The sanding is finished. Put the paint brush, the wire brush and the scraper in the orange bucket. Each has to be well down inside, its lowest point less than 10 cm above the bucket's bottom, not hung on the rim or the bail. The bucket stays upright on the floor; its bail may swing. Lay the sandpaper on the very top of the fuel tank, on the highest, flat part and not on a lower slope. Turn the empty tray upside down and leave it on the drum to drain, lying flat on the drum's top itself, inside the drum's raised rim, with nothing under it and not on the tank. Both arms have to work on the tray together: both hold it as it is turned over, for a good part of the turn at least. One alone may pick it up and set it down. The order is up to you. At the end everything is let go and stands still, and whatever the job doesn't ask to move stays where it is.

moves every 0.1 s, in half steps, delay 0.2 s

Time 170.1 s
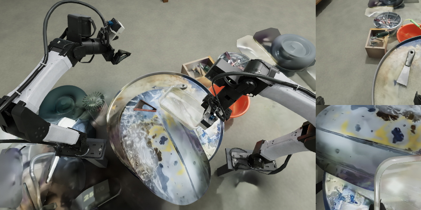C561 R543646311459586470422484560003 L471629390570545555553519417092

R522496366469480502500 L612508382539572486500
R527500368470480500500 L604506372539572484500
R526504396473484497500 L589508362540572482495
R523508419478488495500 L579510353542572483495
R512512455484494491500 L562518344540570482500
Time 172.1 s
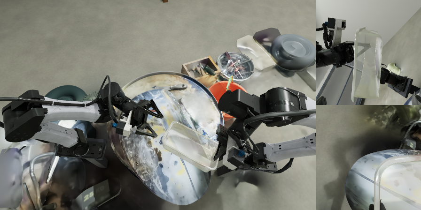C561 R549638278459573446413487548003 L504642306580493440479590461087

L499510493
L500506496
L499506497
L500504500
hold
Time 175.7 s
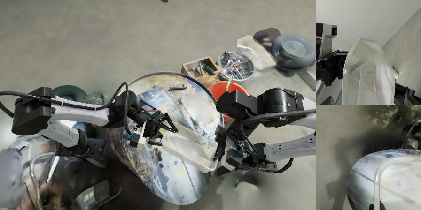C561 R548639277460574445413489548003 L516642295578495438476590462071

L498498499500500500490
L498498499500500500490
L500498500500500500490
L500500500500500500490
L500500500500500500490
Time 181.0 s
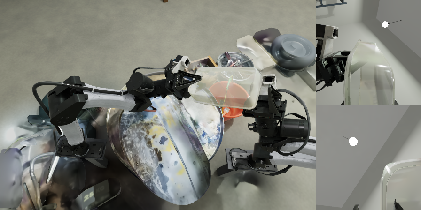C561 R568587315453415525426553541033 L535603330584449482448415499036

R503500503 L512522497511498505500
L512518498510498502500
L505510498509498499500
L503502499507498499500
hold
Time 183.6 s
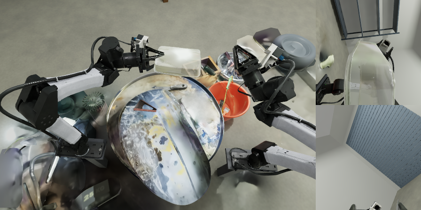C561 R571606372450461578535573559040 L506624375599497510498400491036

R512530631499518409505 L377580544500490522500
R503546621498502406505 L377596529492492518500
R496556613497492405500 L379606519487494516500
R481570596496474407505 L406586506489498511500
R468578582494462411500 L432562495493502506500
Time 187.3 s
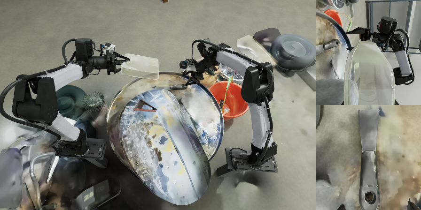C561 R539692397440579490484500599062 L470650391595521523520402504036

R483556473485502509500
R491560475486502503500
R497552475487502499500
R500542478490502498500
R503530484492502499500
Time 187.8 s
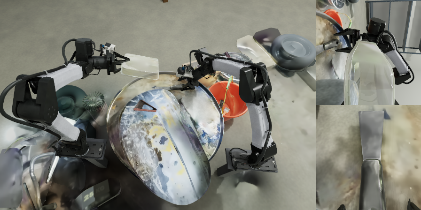C561 R534703395432572488483500599062 L470650391595521523520402504036

R503524484492502499500
R503518488494502500500
R500512494
R500512494496502500492
R500512494496502498492
R500510494496502498484
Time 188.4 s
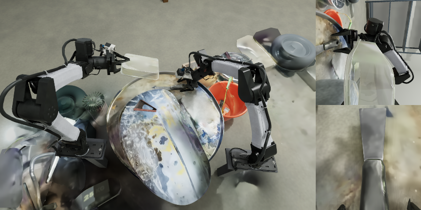C561 R534705395431572488483500599061 L470650391595521523520402504036

R500510494496502498484
R500510494496502498484
R502510494496502498484
R502510494496502498484
R502510494496502498484
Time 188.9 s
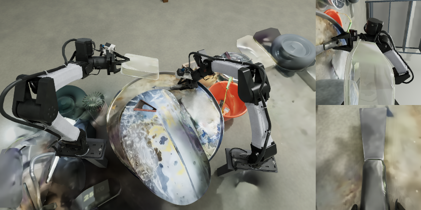C561 R534705395431572488483500599036 L470650391595521523520402504036

R502510494496502498492
R503510493496500498492
R503472503504502502492
R505432513511502505490
R515390515511502505490
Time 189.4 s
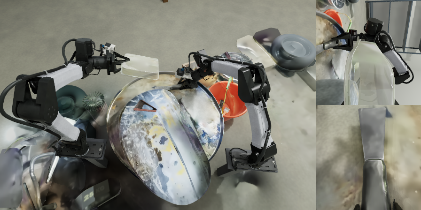C561 R534705395431571488484501599032 L470650391595521523520402504036

R523350516511504505490
R515360521513502505490
R503384523515498506490
R504418521513498505490
R504440521513500505490
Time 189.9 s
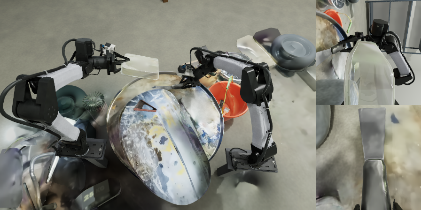C561 R535696391433573483484508598032 L470650391595521523520402504036

R503444525517500507490
R503446525517500507490
R503446523515500506490
R503446523515500506490
R504450521515500506490
R504458517511500505490
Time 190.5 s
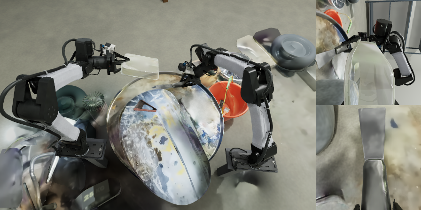C561 R535693392433573483484508598032 L470650391595521523520402504036

R502470510507500503490
R500484504
hold
hold
hold
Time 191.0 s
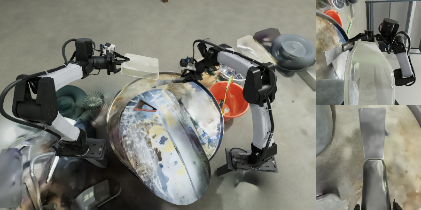C561 R536687394432572487484502599032 L470650391595521523520402504036

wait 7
R519508495496506498490
R539512495495514496490
R585508499492532492490
R621500506493548491490
R649494513492562488490 L521492507503506499500
R659494515489568485490 L543486512505512498500
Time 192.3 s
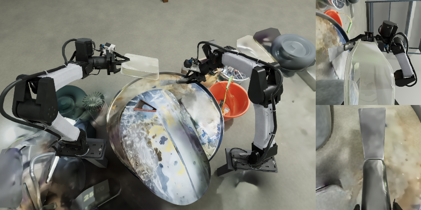C561 R541688393432572490489503599032 L470650391595521523520402504036

R660502511485572483490 L586496523504520500500
R658512510484574482490 L620508533503526499500
R659518508482578481490 L639534530500526500500
R658522510482580481490 L640556524497524501500
R657522510481582479490 L636576512495522502500
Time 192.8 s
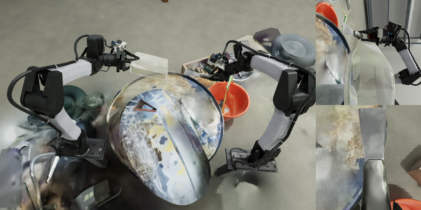C561 R576684398440577520536504593032 L484651394597519512520402498036

R657524510481584479490 L633586504496520500500
R657520514483584480490 L601598497493514501500
R662516518484586480490 L571608495492508503500
R661534514481586479490 L541606500492502503500
R664550513476586479490 L527602503494500504500
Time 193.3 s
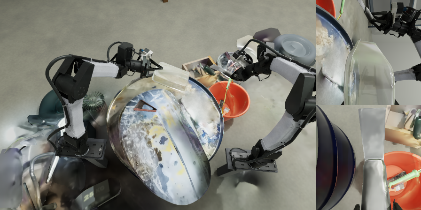C561 R607685402464585538577505563032 L509668393598519496519402495036

R651578514473580478490 L517584501491498505500
R642608512466574477490 L512572497491500505500
R595648501460554481490 L509548495492500503500
R558666496459536483490 L507536494492500503500
R527674492461522486490 L500528500492498503500
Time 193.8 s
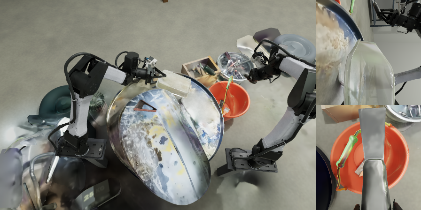C561 R633693404490592538597501523032 L513681393598519495519402495036

R515674495462512486490 L494528504494496504500
R506672496466508488490 L494528504494498504500
R502674496471504488490 L497528503494498504500
R499676491474504489490 L499526502494498504500
R501678487476504490490 L500526500494498504500
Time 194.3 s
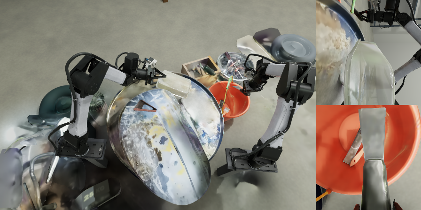C561 R640725402498599514600501509032 L513682393598519496519402495036

R500678485480504491490 L499526502494498504500
R497678486482502490490 L499526502494500504500
R494664482486500492490 L500524500494500504500
R495652481489500491490 L500516500
R495624481490500492490
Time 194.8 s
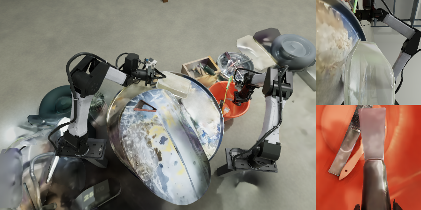C561 R641761402500600501600500507032 L513684393598520496520402497036

R496604483492500492490
R495578485494500493490
R495560485495500491490
R493550475492500492490 L501496503
R491546470490500493490 L501496503
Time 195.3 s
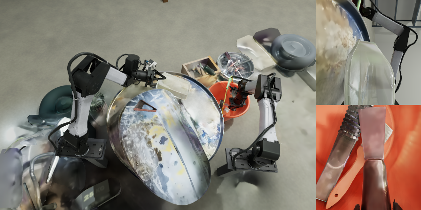C561 R641779402500600500600500507032 L513686393598521495521402499036

R502524486494502493490 L501496503
R511504500499504491490 L502496501
R510506498499504491519 L501496503
R510506498499504493519 L501496503
R508506497499502493512 L501496503
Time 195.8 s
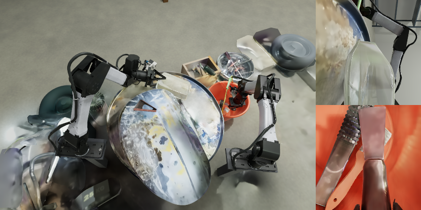C561 R641779403500600501600499507032 L513686393598521495521402499036

R508506497499502493500 L502496501
R508506497499502493500
R508506497499502493500
R508506497499502493500
R505506498498502495500
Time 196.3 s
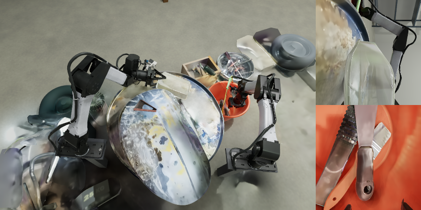C561 R641779403501600501600499507049 L513685393598521495521402498036

R503506497
R499506497
R496508494
R495510491
R495510491
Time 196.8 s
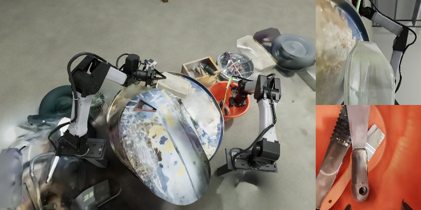C561 R643779404504600501600496505049 L513685393598521495521402498036

R495510491
R493510491
R495510491
R495508491
R496504494
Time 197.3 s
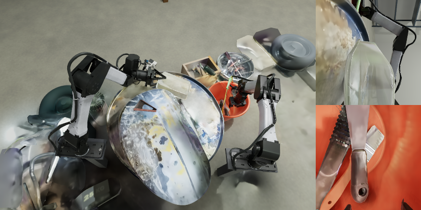C561 R643779404505600501600495505049 L513685393598521495521402498035

R496502498
hold
hold
hold
hold
hold
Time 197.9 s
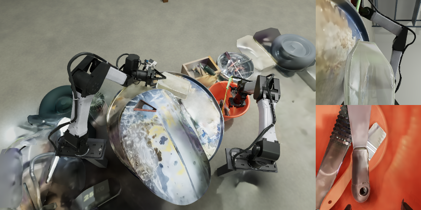C561 R643780404504600500600496505049 L513685393598521495521402498035

R501464507504500500500 L501504498
R504430517507500499500 L501508498
R503380512507500499500 L500520500
R507332525512500498500 L500532500
R511298535519500497500 L498540499
R513292531522500499500 L499542497
R512302514522502499500 L499532497
R513312499522502500500 L499526497
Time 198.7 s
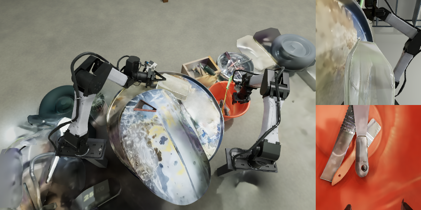C561 R642759403505600502600495506049 L513690394598521496521402498035

R513316495526502500500 L499516497
R510316498530500502500 L497512497
R509312495536498502500 L497512497497498501527
R509314493538498503500 L497512497497500501527
R504318476536496502500 L501488503506498502515
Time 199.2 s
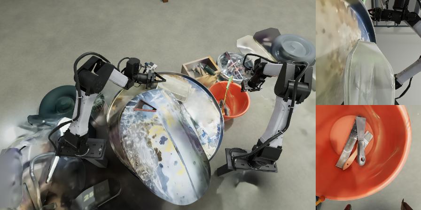C561 R642726404506599514600493505049 L513692394598521495521402497035

R498324462533496503500 L504462510512498503500
R491340440527496503500 L504464510516498513500
R487350427524496504500 L506458516524498521500
R489388434518496503500 L506456518533496525500
R493418449514496502500 L509456519539498527500
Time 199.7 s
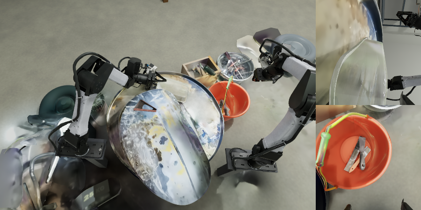C561 R641688400505593536600493504049 L513695393596528494528404502062

R499460467506498500500 L508464516540498530500
R500486474 L505470519539498532500
R499504487499498502500 L484474523532498522500
R496514494497496503500 L462474529525496513500
R496514494 L448456530520496504500
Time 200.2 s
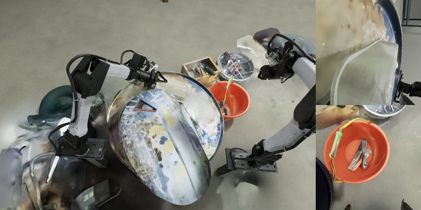C561 R640676394504591542600493505049 L513696393587550496549413494062

R500512494 L438438533517496501500
R501506492 L436390534519496497500
R501502492 L443350528519498495500
R501502492 L452326525521502491500
R501502492 L456322523522504490500
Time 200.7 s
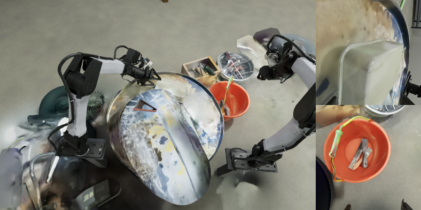C561 R640677394504591541600494505049 L504694396583556498555417493062

R500502494 L468390508511504494500
R500502494 L480454496503506499500
R500500494 L489490489
R502498496 L493492495
R503496497 L496490500
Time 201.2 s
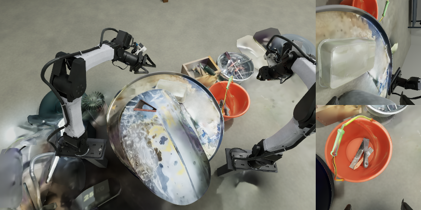C561 R639678394502591540600495507049 L496671398583555499555417490062

R503496499 L496490500
R503494499 L495490502
R502492501 L495490502
R502492501 L497490503
R500492500 L497494503
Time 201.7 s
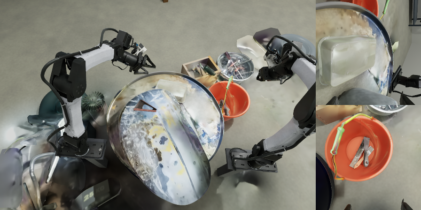C561 R639678393502592540600495507049 L496671397583555498555417489062

R500494500 L497494501
R500496500 L498496499
L500496500
L500496500
L500496500
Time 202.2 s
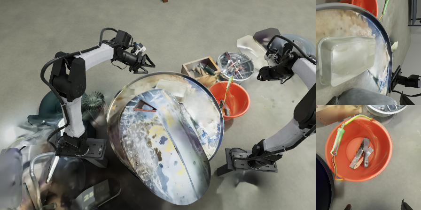C561 R639677393502591541600495507049 L496670398584555498554417489062

L500496500
L500496500
L500496500
hold
hold
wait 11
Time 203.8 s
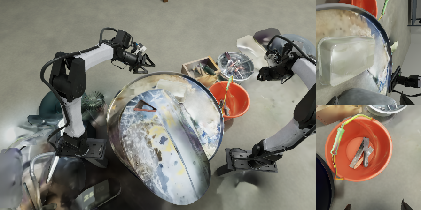C561 R639677393502591540600495507049 L496670398584555498554417489062

done
